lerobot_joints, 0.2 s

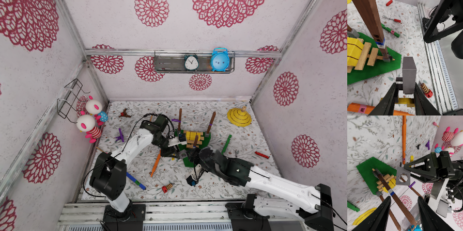R joints 61 69 57 -31 15 -98, 209 -23 215, 59 47 -65, 21 70 69, 53. L joints -28 98 75 -57 44 55, 245 45 154, -20 -67 -72, -97 6 22, 35. Camera -93 83 909, 62 -3 -79, -2 -100 2
{"right_j1.pos": 60.8, "right_j2.pos": 68.9, "right_j3.pos": 57.3, "right_j4.pos": -31.4, "right_j5.pos": 15.5, "right_j6.pos": -98.1, "right_grip.pos": 58, "left_j1.pos": -27.9, "left_j2.pos": 97.8, "left_j3.pos": 75.0, "left_j4.pos": -57.2, "left_j5.pos": 43.9, "left_j6.pos": 54.5, "left_grip.pos": 38}

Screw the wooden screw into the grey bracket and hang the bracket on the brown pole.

{"right_j1.pos": 59.8, "right_j2.pos": 70.8, "right_j3.pos": 54.9, "right_j4.pos": -24.2, "right_j5.pos": 14.2, "right_j6.pos": -97.9, "right_grip.pos": 58, "left_j1.pos": -27.9, "left_j2.pos": 97.8, "left_j3.pos": 75.0, "left_j4.pos": -57.2, "left_j5.pos": 43.9, "left_j6.pos": 54.5, "left_grip.pos": 0}
